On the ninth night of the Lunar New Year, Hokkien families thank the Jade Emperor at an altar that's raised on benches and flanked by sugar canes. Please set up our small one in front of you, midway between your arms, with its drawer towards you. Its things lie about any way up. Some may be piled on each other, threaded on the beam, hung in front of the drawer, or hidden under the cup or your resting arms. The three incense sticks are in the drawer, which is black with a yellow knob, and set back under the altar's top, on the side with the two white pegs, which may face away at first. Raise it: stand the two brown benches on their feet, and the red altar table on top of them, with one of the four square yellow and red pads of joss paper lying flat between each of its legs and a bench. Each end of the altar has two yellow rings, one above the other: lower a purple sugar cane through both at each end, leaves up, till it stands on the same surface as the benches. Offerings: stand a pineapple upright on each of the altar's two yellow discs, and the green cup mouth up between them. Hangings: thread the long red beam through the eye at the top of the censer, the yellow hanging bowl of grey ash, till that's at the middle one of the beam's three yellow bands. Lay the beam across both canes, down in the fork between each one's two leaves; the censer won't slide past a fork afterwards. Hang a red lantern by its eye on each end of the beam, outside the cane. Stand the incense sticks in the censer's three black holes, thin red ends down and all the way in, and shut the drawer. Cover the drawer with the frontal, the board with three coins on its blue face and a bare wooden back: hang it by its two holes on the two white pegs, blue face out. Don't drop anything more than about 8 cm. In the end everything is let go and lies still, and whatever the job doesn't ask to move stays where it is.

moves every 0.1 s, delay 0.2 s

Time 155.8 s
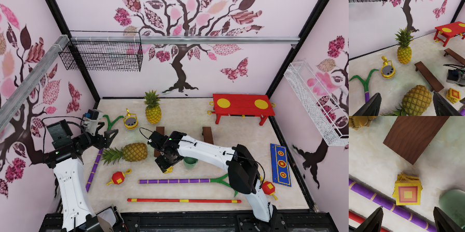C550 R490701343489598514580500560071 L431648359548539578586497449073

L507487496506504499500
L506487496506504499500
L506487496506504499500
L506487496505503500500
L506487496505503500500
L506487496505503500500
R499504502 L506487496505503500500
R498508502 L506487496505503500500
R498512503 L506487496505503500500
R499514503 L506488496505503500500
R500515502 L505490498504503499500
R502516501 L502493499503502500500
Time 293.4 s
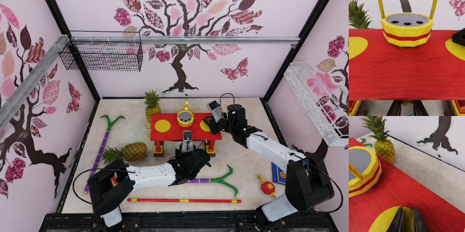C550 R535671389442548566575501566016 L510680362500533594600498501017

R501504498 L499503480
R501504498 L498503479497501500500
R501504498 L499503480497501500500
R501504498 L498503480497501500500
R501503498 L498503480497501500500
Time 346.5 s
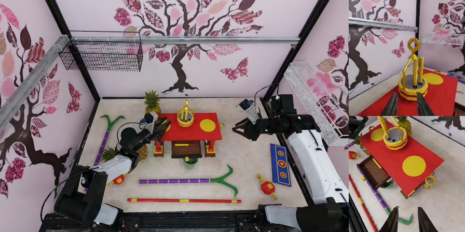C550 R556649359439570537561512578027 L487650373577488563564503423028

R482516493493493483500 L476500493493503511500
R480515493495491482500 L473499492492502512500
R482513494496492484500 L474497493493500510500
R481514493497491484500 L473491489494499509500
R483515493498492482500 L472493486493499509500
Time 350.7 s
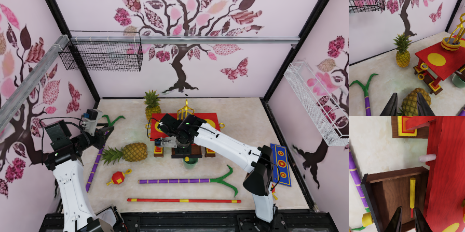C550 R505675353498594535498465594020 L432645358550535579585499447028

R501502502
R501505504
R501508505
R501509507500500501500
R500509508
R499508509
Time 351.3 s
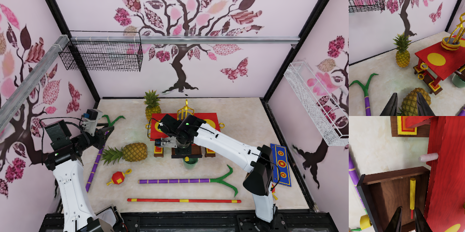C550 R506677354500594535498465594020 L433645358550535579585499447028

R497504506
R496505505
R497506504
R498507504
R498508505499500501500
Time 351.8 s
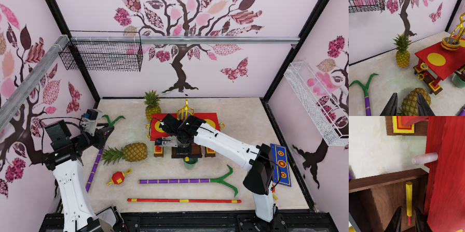C550 R506679356499593536499464593020 L433644358550535579585499447028

R497508505
R497507503
R497507502
R497507502
R498506502
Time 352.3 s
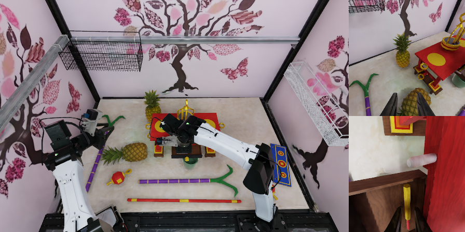C550 R506680357499593536499464593019 L433644358550535579585499447028

R498506502
R498506502
R498506502
R498506502
R498505502
R498505502
R498505502
R498505502
R498505502
R498505502
R498504502
R498504502
R499503502
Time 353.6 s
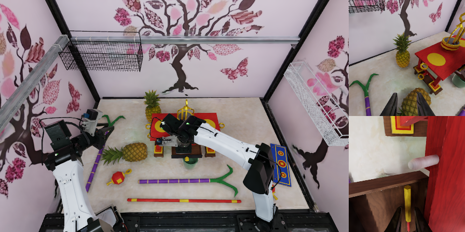C550 R506681357498594535499465594019 L433644358550535579585499447028

R499502502
R499501502
R499501502
R499501502
hold
hold
R499501502
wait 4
R500500502501501500495
R500500502501501500495
R500500501501500499494
R501499499500500499495
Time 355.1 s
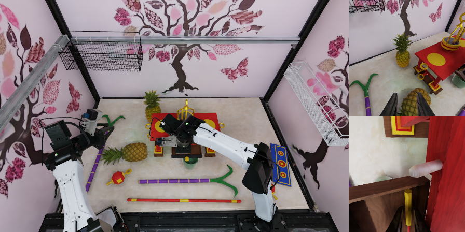C550 R506682358498594535499465594015 L433644358550535579585499447028

R501499499500500499495
R501499498500500499495
R502498497500500499495
R501498497500500499495
R502498497500500499495
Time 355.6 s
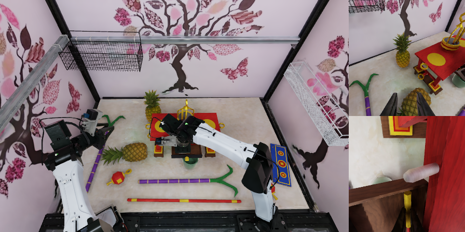C550 R506682358498593536499464593008 L433644358550535579585499447028

R502498497499500499507
R502498497
R502498497
R502498496
R502498496
R502498496
R502498496
R502498496
R502498496
R502498496
R502498496
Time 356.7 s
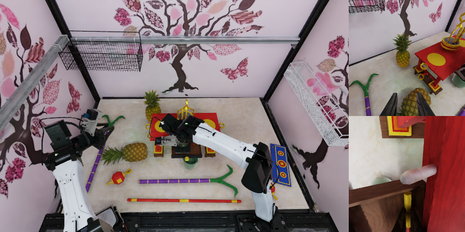C550 R505682359498593536499464593008 L433644358550535579585499447028

R501499497
R501499497
R500499498
R500499498
R500499498
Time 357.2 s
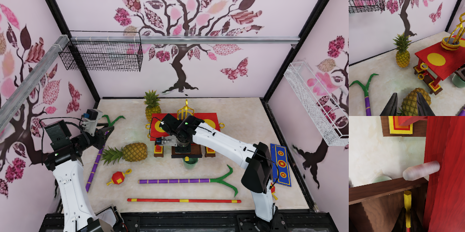C550 R506682358499594535499465594008 L433644358550535579585499447028

R500499498
R500499498
R500499498
R500499498
R500499498
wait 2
R501495498
R501490496
R501480493
R499472490
R499469489501501503500
R501471488501502505500
R504474493501505510500
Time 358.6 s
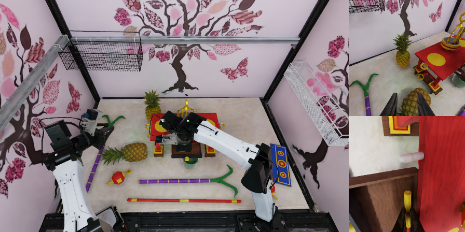C550 R506674357498593536500464593008 L433644358550535579585499447028

R505469497502508516500
R504463502503509523500
R502462507504511527500
R500466512505511529500
R496468513505510530500
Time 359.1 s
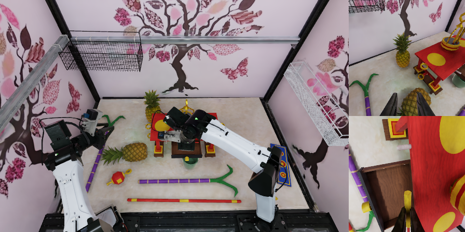C550 R508667355490593537510464593008 L433644358550535579585499447028

R493469513506509531500
R491466514507508532500
R491463515508507533500
R491461517509507534500
R492460518510506534500
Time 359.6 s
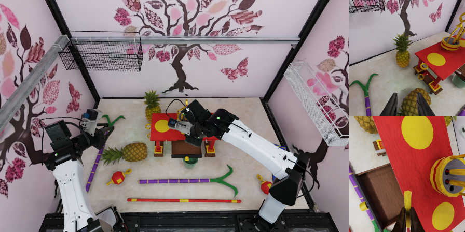C550 R512659359468584543534468588008 L433644358550535579585499447028

R492459518510505534500
R492457518511504534500
R493455519512504535500
R494455519513503535500
R494453520514502535500
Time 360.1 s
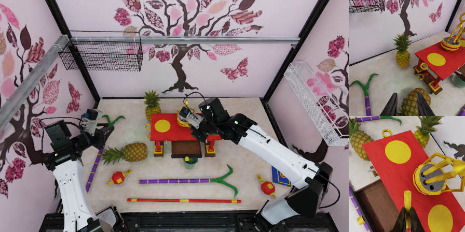C550 R513652363450570551551475583008 L433644358550535579585499447028

R494452522515501535500
R495451523516501535500
R496453523517499536500
R496453523517498536500
R496457523518496534500
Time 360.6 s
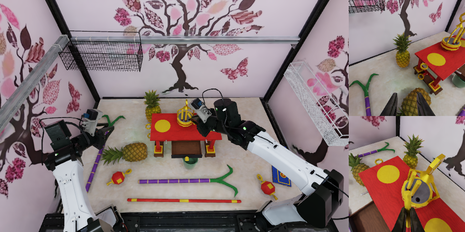C550 R515646372434544561563489577008 L433644358550535579585499447028

R495460521518495533500
R494465514515495525500
R494474510514495521500
R495476507514494520500
R497482504513496516500
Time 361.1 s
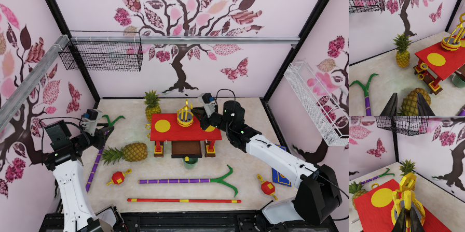C550 R515642381425517564565500576008 L433644358550535579585499447028

R499488502510497511500
R499487498509498508500
R500487497509498507500
R501493498507498506500
R501496498506499505500
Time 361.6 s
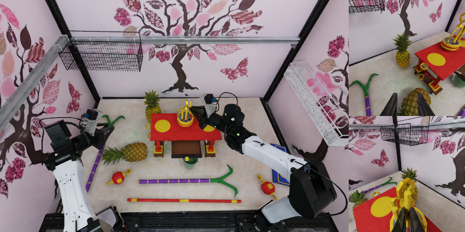C550 R514642382422506562563502578008 L433644358550535579585499447028

R501496498506499504500
R501493498507500504500
R501491498507500504500
R501490498506500503500
R501490498506500503500
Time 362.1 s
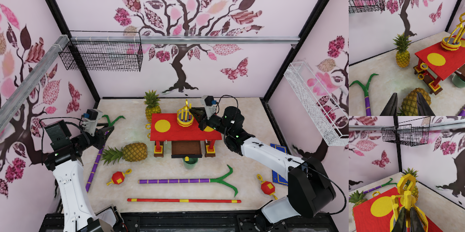C550 R514644382422504562562502578008 L433644358550535579585499447028

R501490498506500503500
R501491498506500503500
R500491498506499503500
R500491498506499503500
R500491498505500503500
R501491499505500503500
R501491499505500503500
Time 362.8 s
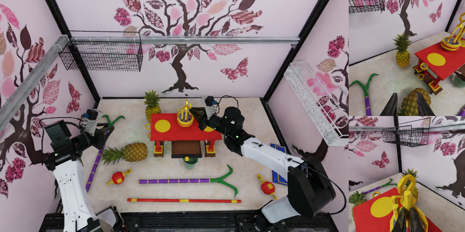C550 R514644382422504562562502578008 L433644358550535579585499447028

R501491499505500503500
R500491498505500503500
R501491498505500503500
R501493498505500503500
R501495498505500503500
R500497498506500504500
R500499498506500504500
R501498498506500504500
R501495498506500504500
R501494498505500504500
R501494498504500504500
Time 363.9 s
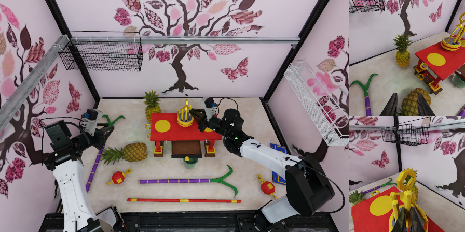C550 R514646382422503562562501578008 L433644358550535579585499447028

R501494498504500503500
R501493498504500503500
R501493498505500503500
R501493498505500503500
R501493498504500503500
R501493498504500503500
R501493498504500503500
R501493498504500503500
R501493498504500503500
R501493498504500503500
R501493499504500503500
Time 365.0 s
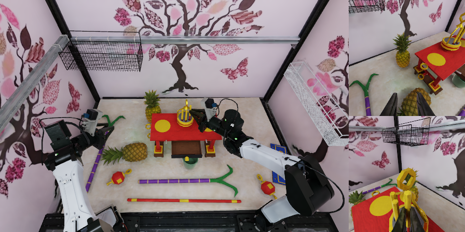C550 R514646381422502562562501578008 L433644358550535579585499447028

R501493499504500502500
R500494500503500502500
R500496500
R500497500
hold
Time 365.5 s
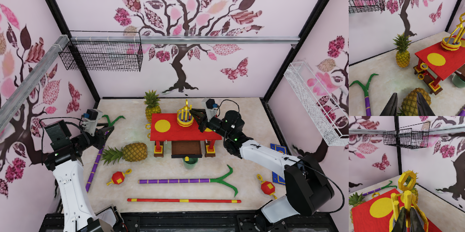C550 R515645381422499562562501578008 L433644358550535579585499447028

hold
hold
R500501500
R500503500
R500506500
R500506500
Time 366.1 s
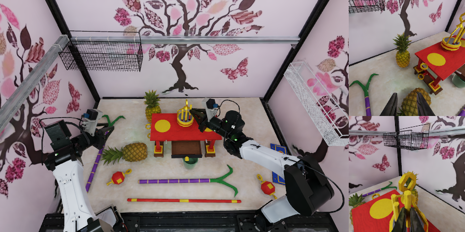C550 R515645381422498562562500578008 L433644358550535579585499447028

R500506500
R500505500
R499504500
R499504500
R499504500
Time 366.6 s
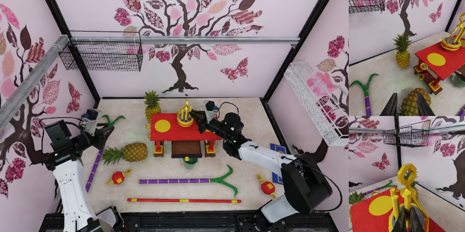C550 R515648381422498562562501578008 L433644358550535579585499447028

R499505500
R499505499500500500500
R499504499
hold
hold
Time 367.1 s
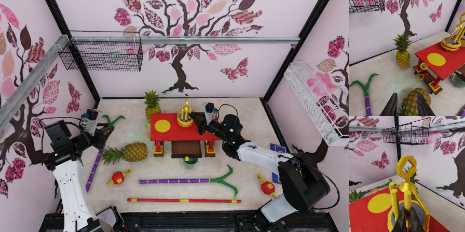C550 R515651381422499562562501578008 L433644358550535579585499447028

hold
hold
hold
hold
R499500500500500500521
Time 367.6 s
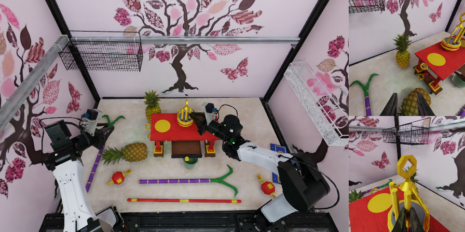C550 R515651381422498562562501578008 L433644358550535579585499447028

R500500500500500500521
R500500500500500500513
hold
hold
hold
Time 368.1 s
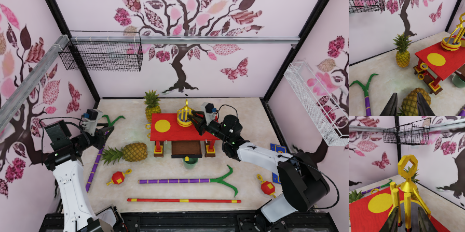C550 R514651381422498562562500578028 L433644358550535579585499447028

L502501500499500499500
R501501500 L504502500497500498500
R503501498 L510504499493498497500
R505500497 L516506498489497496500
R508498494 L523508495484495494500
R511494492 L526509493481492493500
R516490487 L530512490477490493500
R520485485 L532515489474488493500
R524485483 L531517488473486494500
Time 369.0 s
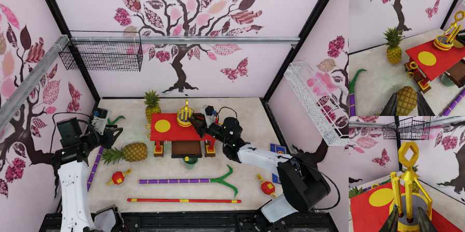C550 R516654379422501562562502578028 L443647357552544573584488447028

R525487482502499500500 L530519487473485496500
R518491486 L515516490480486498500
R513497490498497493500 L514514490482485500505
R509504493496495487500 L517515490483485501505
R509511494493493481495 L528514486484488502500
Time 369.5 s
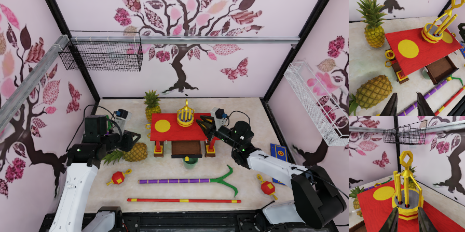C550 R524650374422499563563500578028 L459652351550562561587470460030

R508509495492492478495 L528515486485487504500
R508516494488490477494 L524516488487485506500
R508525492485489477494 L524516488489485507500
R509532490482490478494 L523516489492484508505
R508537489481490480500 L522515490496484508505
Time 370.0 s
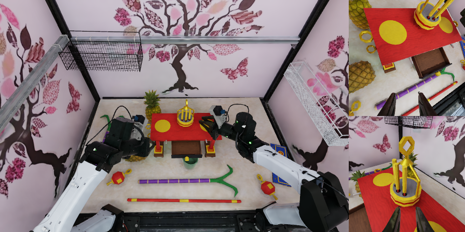C550 R527654374421523557557495582020 L476657342546573550589467467032

R508533488482492484500 L523514491500484509500
R508525487485493488500 L523513492503484509500
R506513489490494492500 L512509498504485507500
R504502491495495496500 L512508500508484507500
R502496492498496498500 L515507500511484507500
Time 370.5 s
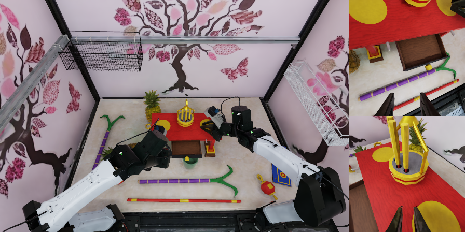C550 R529665372424547545551500586017 L491664333535580549593476473036

R502494494499497499500 L515507500511488507500
R501492495 L518510503515486506500
R501491496 L519510506520484506500
R501490497 L517510505519486505500
R501489497 L516515507521486506500
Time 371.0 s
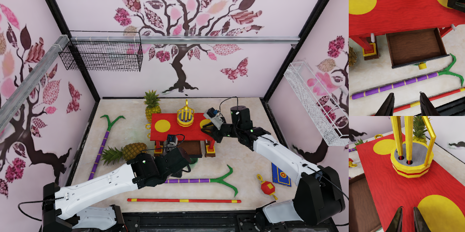C550 R529667371425550543550502586017 L500668329524575561597486479036

R501489497 L510515511523485505500
R501489497 L505512511520487505500
R500489498 L505513509521488504500
R500489498 L502509510521488503500
R500490498 L502510509521489503500
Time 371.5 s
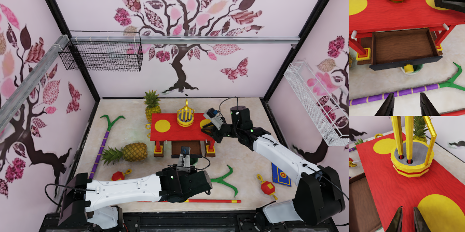C550 R529667371425550542550502587017 L509674329515565575599494485036

R501492497 L501510508520490504500
R501492497 L498507508519490503500
R501493498 L497504508518491503500
R501493498 L495504507517492503500
R501493498 L495504506516493503500
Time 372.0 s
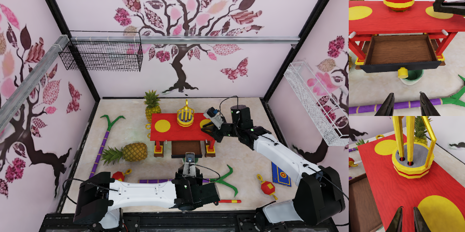C550 R529666371424550542549502587017 L513679330506549587600497494036

R501493498 L493501506513494504500
R501493498 L492497506511495504500
R501493498 L491496505508496504500
R501493499 L491497504507497505500
R500493499 L491499504506497505500
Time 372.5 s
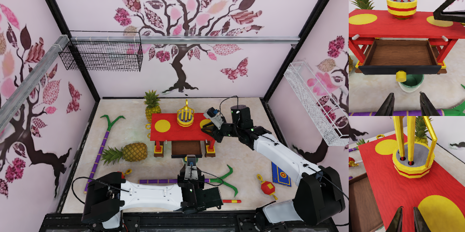C550 R529666371424550541549502587017 L513679331503540592600496498036

R500493499 L492499503506497505500
R500494499 L492500503505497505500
R501494499 L492500503505498505500
R501494499 L492500503505498505500
R500494499 L492500502505498506500
